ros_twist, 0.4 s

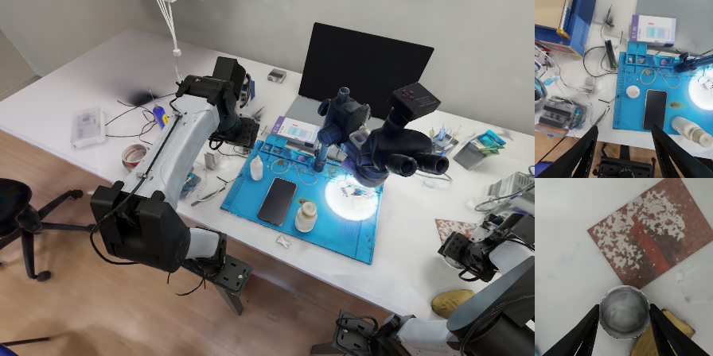R 288 -365 63, 39 -13 -91, -28 -96 2, 65. L 271 275 238, 45 8 -89, 16 -99 0, 71. Camera -127 16 719, 53 23 -81, 42 -91 1

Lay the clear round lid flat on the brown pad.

right_twist: {linear: {x: 0.014, y: -0.113, z: 0.000}, angular: {x: 0.01, y: 0.00, z: 0.00}}
right_gripper: {position: 0.024}
left_twist: {linear: {x: 0.000, y: 0.000, z: 0.000}, angular: {x: 0.00, y: 0.00, z: 0.00}}
left_gripper: {position: 0.072}
